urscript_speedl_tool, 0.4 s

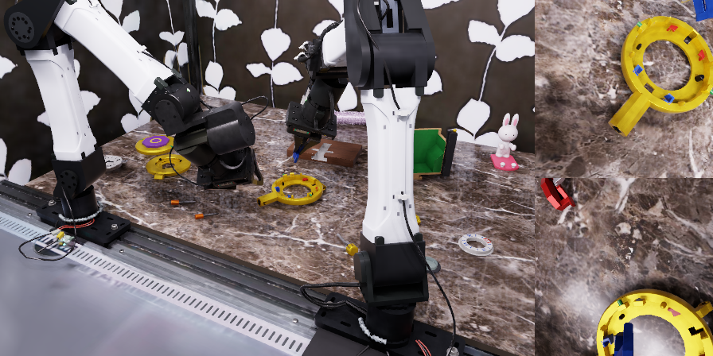R 62 426 914, -30 89 34, 95 32 0, 9. L -48 448 805, 44 72 53, 89 -31 -32, 56. Camera 527, -1 48 88, 100 1 0

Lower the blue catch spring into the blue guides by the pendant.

speedl(in_tool([-0.046, -0.028, 0.014, -0.24, -0.31, -0.54]), a=5) # right
rq_move(255) # right
speedl(in_tool([-0.063, 0.033, -0.008, 0.03, 0.39, 0.55]), a=5) # left
rq_move(101) # left
